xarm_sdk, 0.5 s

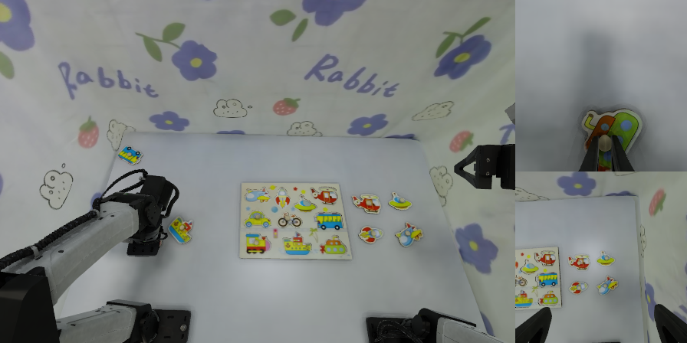R 277 -356 303, 47 -1 -88, -2 -100 0, 94. L 191 357 18, -5 39 -92, 100 9 -1, 12. Camera 56 50 678, 48 1 -88, 3 -100 0
right.set_servo_cartesian([277.3, -355.8, 303.1, -179.7, -28.2, -1.4])
right.set_gripper_position(848)
left.set_servo_cartesian([190.6, 357.1, 18.2, -179.2, -23.0, 95.0])
left.set_gripper_position(106)

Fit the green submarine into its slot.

right.set_servo_cartesian([277.4, -355.8, 303.2, -179.7, -28.3, -1.4])
right.set_gripper_position(847)
left.set_servo_cartesian([191.5, 331.5, 68.1, -179.2, -22.6, 84.2])
left.set_gripper_position(0)
